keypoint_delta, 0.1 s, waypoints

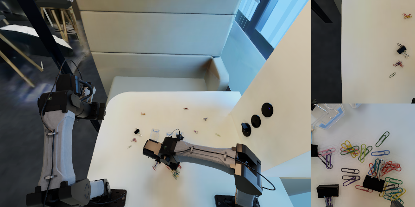R 79 752 256, 15 95 28, 85 2 -53, 54. L -267 531 376, 2 88 47, 100 -1 -2, 92. Camera 846, 1 78 63, 100 -1 0

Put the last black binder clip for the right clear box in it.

R499523491508506492500504467 L500500500504499500495499500
